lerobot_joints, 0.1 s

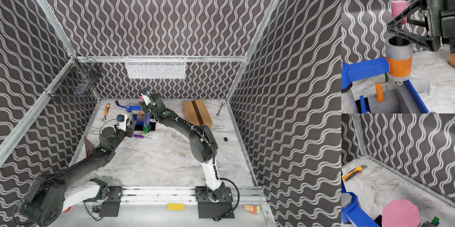R joints 40 120 100 5 -1 0, 486 107 257, 73 63 -28, 65 -76 -1, 50. L joints -21 65 25 33 0 -1, 352 166 225, 92 -36 -14, -37 -93 1, 46. Camera -105 -61 883, 62 0 -79, 0 -100 1
{"right_j1.pos": 40.2, "right_j2.pos": 120.3, "right_j3.pos": 99.6, "right_j4.pos": 4.8, "right_j5.pos": -0.6, "right_j6.pos": 0.1, "right_grip.pos": 53, "left_j1.pos": -21.5, "left_j2.pos": 65.3, "left_j3.pos": 25.3, "left_j4.pos": 32.6, "left_j5.pos": 0.4, "left_j6.pos": -0.6, "left_grip.pos": 49}

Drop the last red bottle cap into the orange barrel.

{"right_j1.pos": 40.2, "right_j2.pos": 114.4, "right_j3.pos": 92.1, "right_j4.pos": 10.4, "right_j5.pos": -0.2, "right_j6.pos": 0.1, "right_grip.pos": 54, "left_j1.pos": -21.5, "left_j2.pos": 65.3, "left_j3.pos": 25.3, "left_j4.pos": 32.6, "left_j5.pos": 0.4, "left_j6.pos": -0.6, "left_grip.pos": 49}
